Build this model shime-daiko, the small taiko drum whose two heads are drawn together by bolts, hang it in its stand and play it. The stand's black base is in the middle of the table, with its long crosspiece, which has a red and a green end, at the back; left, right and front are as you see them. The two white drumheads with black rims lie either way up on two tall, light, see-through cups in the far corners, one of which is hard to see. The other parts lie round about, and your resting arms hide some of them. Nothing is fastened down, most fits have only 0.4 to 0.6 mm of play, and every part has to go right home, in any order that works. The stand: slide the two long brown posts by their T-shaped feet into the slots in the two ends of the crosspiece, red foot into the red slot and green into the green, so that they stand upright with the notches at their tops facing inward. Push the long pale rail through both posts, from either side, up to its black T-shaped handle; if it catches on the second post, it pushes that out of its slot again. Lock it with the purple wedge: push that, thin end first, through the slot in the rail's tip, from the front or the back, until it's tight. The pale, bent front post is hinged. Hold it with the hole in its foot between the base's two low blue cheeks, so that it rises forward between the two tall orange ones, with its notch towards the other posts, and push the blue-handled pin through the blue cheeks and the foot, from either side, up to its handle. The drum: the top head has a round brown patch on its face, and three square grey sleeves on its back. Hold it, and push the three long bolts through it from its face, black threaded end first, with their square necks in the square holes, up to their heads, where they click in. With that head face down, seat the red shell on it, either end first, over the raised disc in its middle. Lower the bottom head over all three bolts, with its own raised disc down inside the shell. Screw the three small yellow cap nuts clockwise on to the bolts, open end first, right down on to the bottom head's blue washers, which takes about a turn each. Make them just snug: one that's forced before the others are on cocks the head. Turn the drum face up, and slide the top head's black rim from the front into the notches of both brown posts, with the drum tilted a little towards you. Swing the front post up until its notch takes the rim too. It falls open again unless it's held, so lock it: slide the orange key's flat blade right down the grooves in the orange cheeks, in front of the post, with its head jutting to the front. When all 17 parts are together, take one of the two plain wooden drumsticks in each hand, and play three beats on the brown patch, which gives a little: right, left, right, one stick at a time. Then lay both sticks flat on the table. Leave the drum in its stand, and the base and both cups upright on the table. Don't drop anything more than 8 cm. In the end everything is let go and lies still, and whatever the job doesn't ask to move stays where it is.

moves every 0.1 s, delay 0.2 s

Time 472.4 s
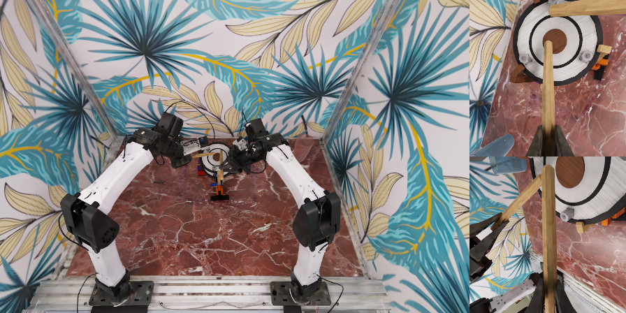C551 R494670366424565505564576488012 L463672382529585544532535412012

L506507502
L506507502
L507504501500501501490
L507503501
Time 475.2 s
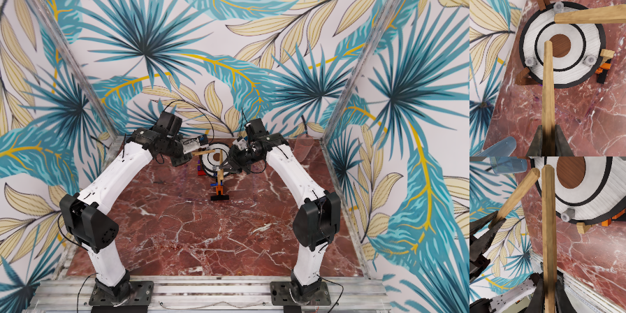C551 R493670367424565505564576488012 L463671383531583546532537413012

L495491494
L496491496
L497494498
hold
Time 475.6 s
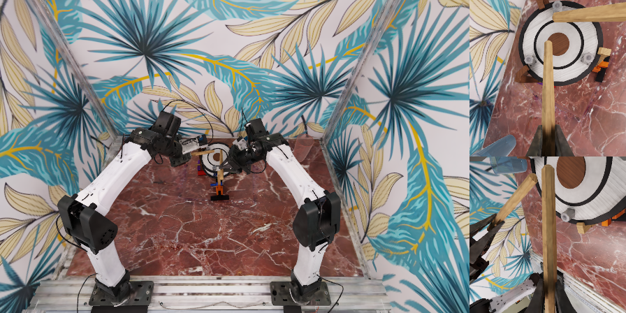C551 R493670367424565505564576488012 L462670382531583546532536413012

L499502501
L500502501
L500502502
L500502501
L500502501
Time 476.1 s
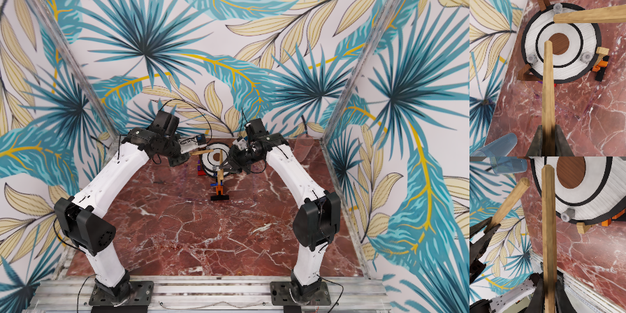C551 R493670367424565505564576488012 L462668381531583547533537413012

L501502501
L501501501
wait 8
R499503501
R497505501499499500490
R497506501
R497508502498499499490
R496511503
R496511503
R496511503498499499490
R495511503
R495510503
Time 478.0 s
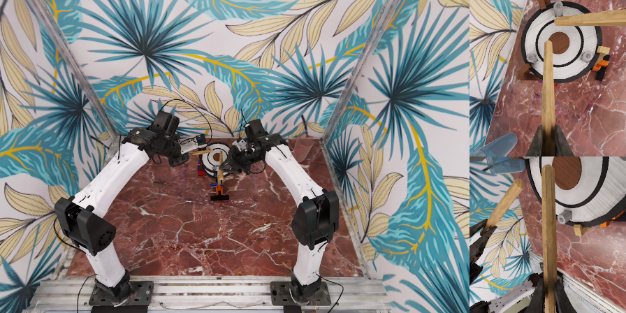C551 R493672367425566504565575487012 L462669381530583547533537413012

R494511502498499499490
R494512502497499499490
R495511502497499499490
R495512502
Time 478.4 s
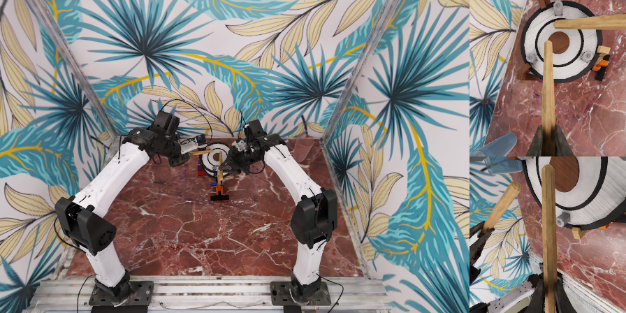C551 R493674368425566504565575487012 L462669381530583547533537413012

R494511502
R494509502499499500490
R494511501498499499490
R494513501497498499490
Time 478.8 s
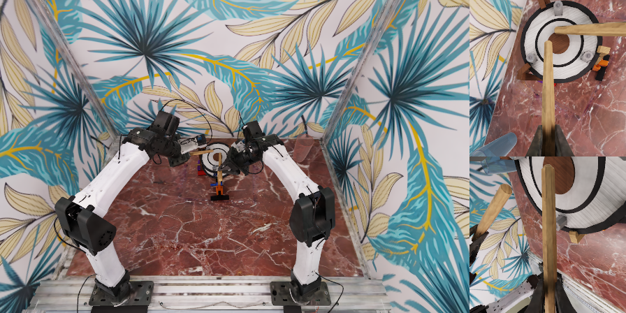C551 R492676368425566503565574486012 L462669381530583547533537413012

R495513501497499499490
R495512501497499499490
R496511501497499499490
R496511501497499499490
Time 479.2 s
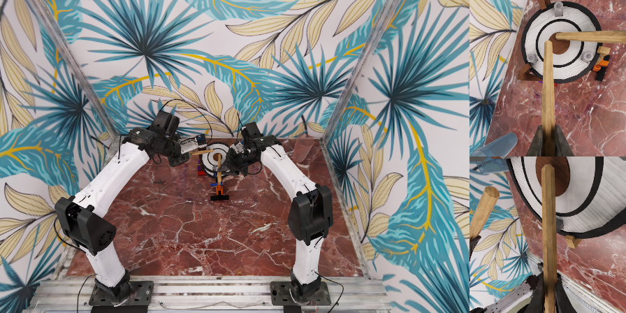C551 R491679369426567501566574485012 L462669381530583547533537413012

R496512501497499498490
R497513501496499498490
R497514501496499498490
R497517501495500498490
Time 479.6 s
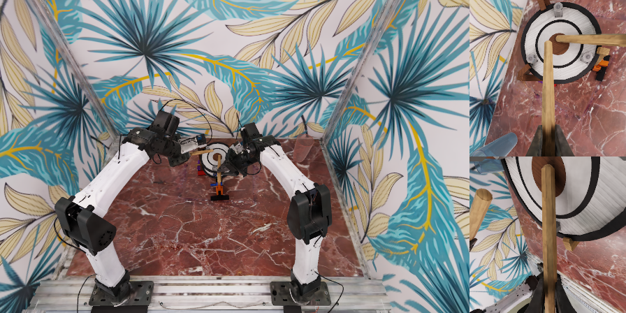C551 R491680369426567500566573485012 L462669381530583547533537413012

R498520500494500497490
R498521500494500497490
R498524500493500496490
R500500500500500500490
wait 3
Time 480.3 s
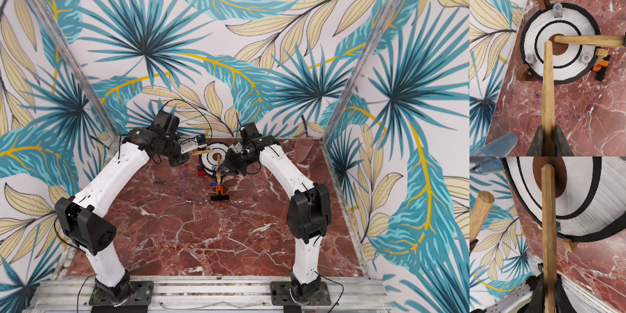C551 R491680369425567500566574485012 L462669381530583547533537413012

R504490498502501501490
R509480497504502501490
R511471495505502502490
R512464492506502503490
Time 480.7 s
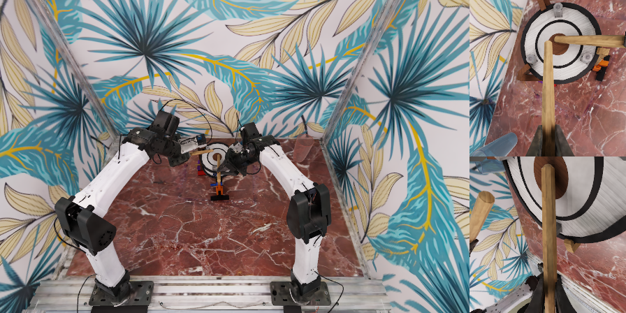C551 R491680369425567501566574485012 L462669381530583547533537413012

R510471493505502502490
R507480494503501501490
R504490496
R503495497
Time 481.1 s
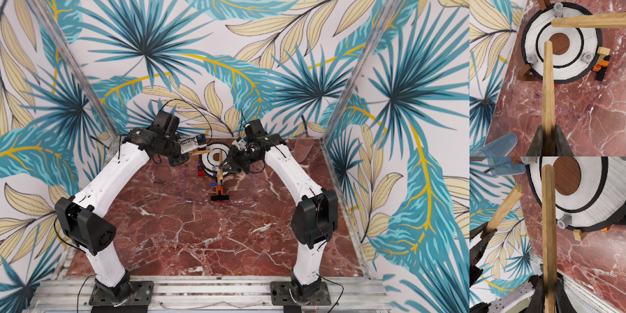C551 R493672368424565505564576488012 L462669381530583547533537413012

R503495497
R503495498
R502495499
R502494499
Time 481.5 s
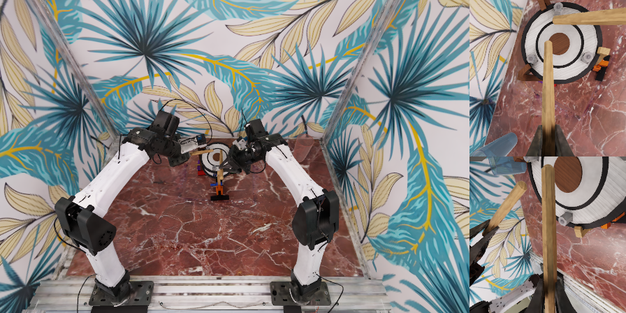C551 R493672368424565505564576488012 L462669381530583547533537413012

R501494499
R500494500
R500494500
R500497501
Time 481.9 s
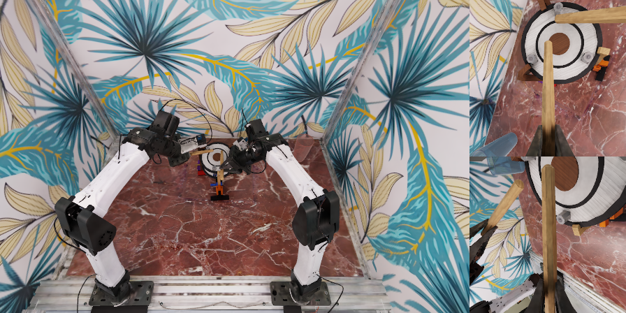C551 R494672367424565505564575487012 L462669381530583547533537413012

R500498501
hold
hold
hold
hold
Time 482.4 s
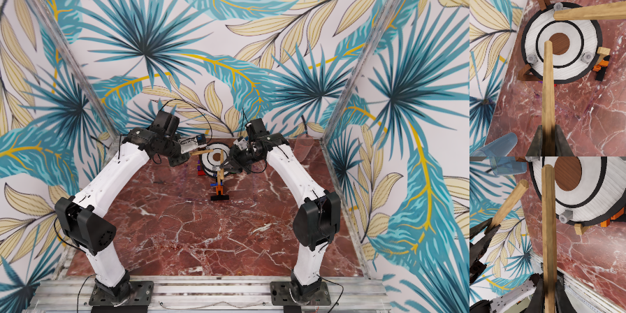C551 R494671367424565506564576488012 L462669381530583547533537413012

hold
R514502496501500496490 L487503494499500497490
R529505492502500491490 L475506487497499495490
R541507489503499486490 L464508480496499493490
R532508489502499488490 L473501481498500494490
R532515486501498487490 L477498480499501492490
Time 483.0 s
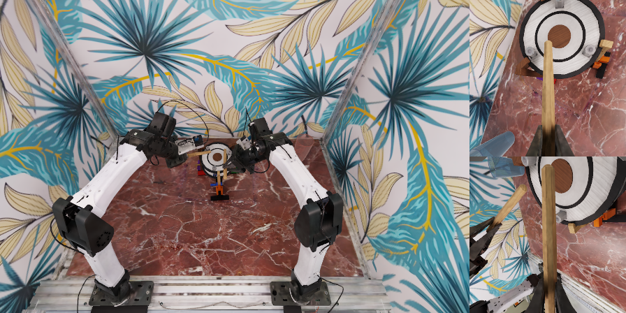C551 R499670367427567508567574489012 L457672380530584545535534413012

R535519485500497485490 L478502479499502491490
R542522482500497483490 L472510474496502491490
R533519486499498487490 L478506480498502493490
R532526486499498486490 L484511482498502492490
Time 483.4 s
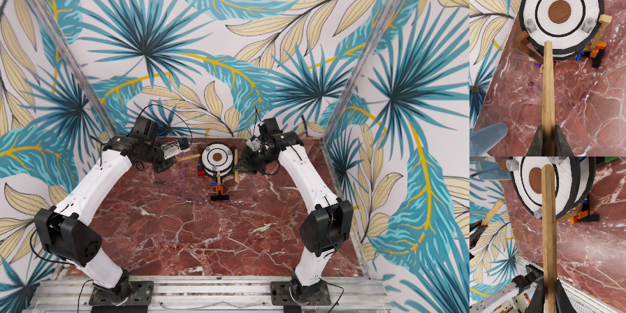C551 R509670364435575511575566492012 L447673376534583544539530413012

R532532486499497485490 L487519481498503491490
R537538485499497483490 L483528478496502490490
R534544489500498482490 L484533482497501490490
R528548492502498481490 L492534486498502490490
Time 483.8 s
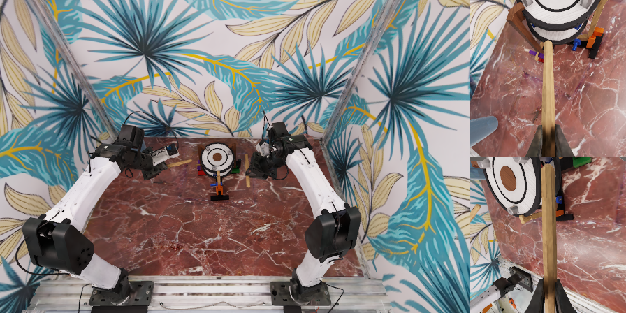C551 R519675361445582513582556494012 L439679372538583542542525413012

R522551495503497482490 L498535488499503489490
R518553500504497482490 L500536491499502489490
R514552503505497482490 L500537493499501489490
R512552504505498482490 L502538494498501489490
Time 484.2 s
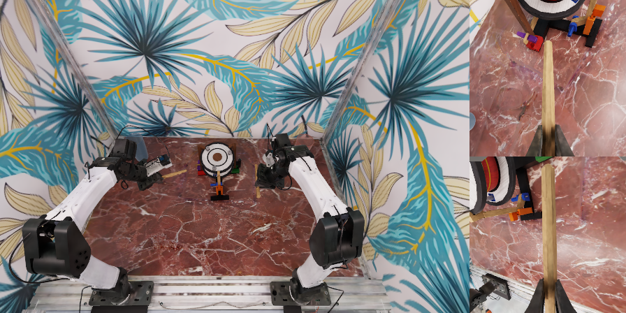C551 R529687357460591512591541494012 L433692368543582538545517413012

R509537505505498487490 L504527495499502490490
R509537505505499487490 L503531495497501490490
R509541505505499486490 L503535493497501490490
R509551502504499483490 L502545491495501489490
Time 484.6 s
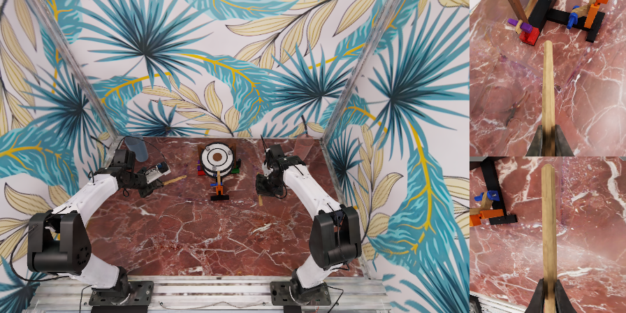C551 R532700357473595515596528497012 L432702368548579538547513413012

R507540501502499487490 L503535490495501491490
R508542503502500487490 L504533492496501491490
R509545504502501486490 L504530493498501490490
R510551500501500485490 L504535491496500490490
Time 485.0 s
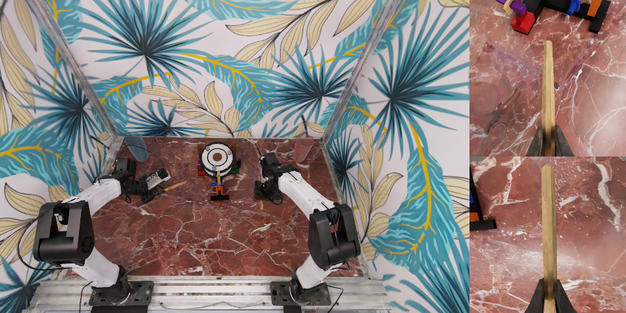C551 R534709358484597520599516500012 L431713367552578536549507413012

R509549498500500486490 L503535488495500490490
R508535499500501490490 L505521490496501492490
R506529500500501493490 L505516491498501493490
R504528499499501495490 L505515490498501494490
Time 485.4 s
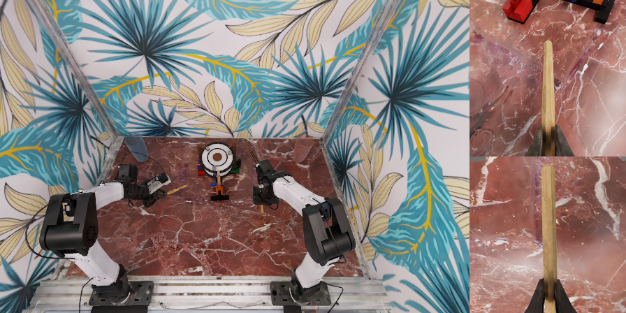C551 R536719358494597522600506501012 L431723367555576535550504413012

R503528495497501496490 L505515488496501494490
R503529492496501496490 L505516486495501495490
R503528492496501496490 L505514487496501495490
R503528492496501496490 L505515486496501495490
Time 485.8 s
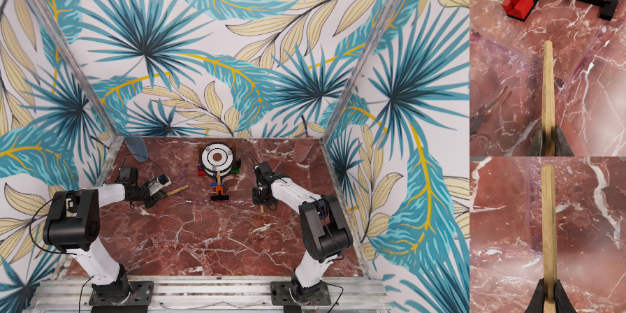C551 R536722360497597525600503501012 L431726368556574536550505413012

R503527491496501496490 L505515485495501495490
R503527491496501497490 L505515485495501495490
R503527491496501497490 L505515485495501495490
R503525491495501497490 L505513484495501495490
